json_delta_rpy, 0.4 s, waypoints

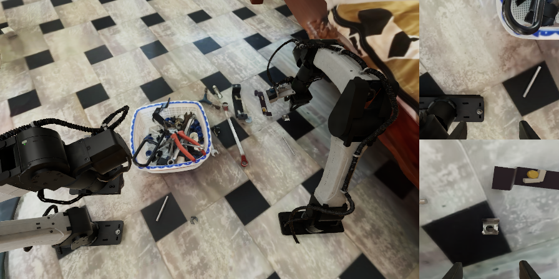R 420 -353 104, 1 0 -100, 99 14 1, 48. L 98 230 195, 20 1 -98, 0 -100 -1, 45. Camera -80 1 715, 50 -5 -87, -5 -100 3

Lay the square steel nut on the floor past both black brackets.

{"right": {"position": {"x": -21.3, "y": 22.6, "z": 31.0}, "rotation": {"roll": -0.2, "pitch": 1.9, "yaw": -1.7}}, "left": {"grip": 0.49}}
